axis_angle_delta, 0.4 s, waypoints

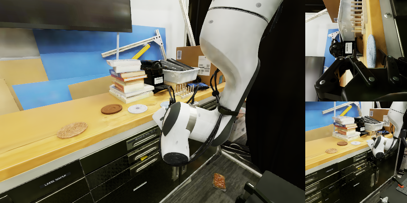R 596 -60 360, 76 -64 2, 3 0 -100, 55. Camera 158 338 626, 78 -50 -38, -55 -83 -4

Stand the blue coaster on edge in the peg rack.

position: -0.2 0.2 -1.3; rotation: -0.04 1.00 0.03 1.8; gripper: 5.5
